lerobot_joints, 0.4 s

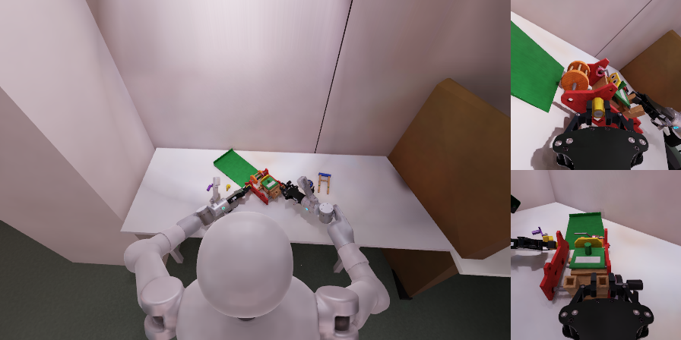R joints 32 37 -39 -75 42 6 26, 606 -131 80, 69 69 -21, 71 -71 -2, 18. L joints -54 33 87 -61 -113 -10 -29, 614 53 55, 68 -73 -3, -51 -50 70, 18. Camera -122 -31 1109, 63 4 -78, 4 -100 -1
{"right_j1.pos": 31.8, "right_j2.pos": 36.9, "right_j3.pos": -38.8, "right_j4.pos": -75.0, "right_j5.pos": 41.9, "right_j6.pos": 6.3, "right_j7.pos": 26.5, "right_grip.pos": 26, "left_j1.pos": -53.8, "left_j2.pos": 33.2, "left_j3.pos": 87.2, "left_j4.pos": -61.3, "left_j5.pos": -112.9, "left_j6.pos": -9.6, "left_j7.pos": -29.2, "left_grip.pos": 26}

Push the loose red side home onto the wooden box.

{"right_j1.pos": 31.8, "right_j2.pos": 36.9, "right_j3.pos": -38.8, "right_j4.pos": -75.0, "right_j5.pos": 41.9, "right_j6.pos": 6.3, "right_j7.pos": 26.5, "right_grip.pos": 5, "left_j1.pos": -54.2, "left_j2.pos": 32.7, "left_j3.pos": 87.1, "left_j4.pos": -61.3, "left_j5.pos": -113.2, "left_j6.pos": -9.3, "left_j7.pos": -28.5, "left_grip.pos": 7}
